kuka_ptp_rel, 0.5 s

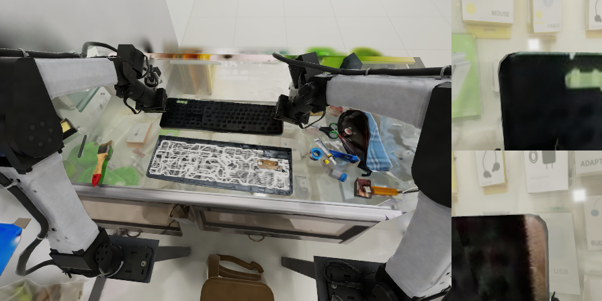R joints 21 123 86 -29 -4 30, 458 -125 29, 36 21 -91, -10 -96 -26, 31. L joints 1 123 87 -36 13 -2, 472 282 28, 31 -21 -93, -1 -98 22, 31. Camera 54 0 550, 45 9 -89, 9 -99 -5

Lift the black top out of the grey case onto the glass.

R: PTP_REL {A1 -2.46, A2 -2.31, A3 -0.01, A4 -0.57, A5 3.94, A6 -1.12}
R: GRIP(45.8)
L: PTP_REL {A1 1.45, A2 -1.58, A3 1.44, A4 -0.70, A5 -4.51, A6 -0.30}
L: GRIP(43.7)
